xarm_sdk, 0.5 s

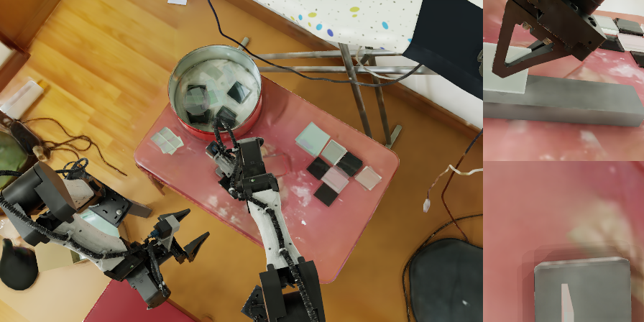R 250 19 58, 3 48 -87, 99 -16 -5, 3. L 89 12 102, 93 -32 -18, -27 -93 25, 78. Camera 112 -111 1038, 18 12 -98, 54 -84 0
right.set_servo_cartesian([250.3, 18.7, 58.2, -176.6, -28.9, 79.3])
right.set_gripper_position(23)
left.set_servo_cartesian([88.6, 12.0, 101.9, 125.3, -72.0, 37.0])
left.set_gripper_position(702)

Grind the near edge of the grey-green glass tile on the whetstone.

right.set_servo_cartesian([258.5, 20.9, 54.9, -179.2, -29.1, 81.1])
right.set_gripper_position(0)
left.set_servo_cartesian([89.5, 16.1, 98.7, 127.0, -73.3, 35.3])
left.set_gripper_position(703)
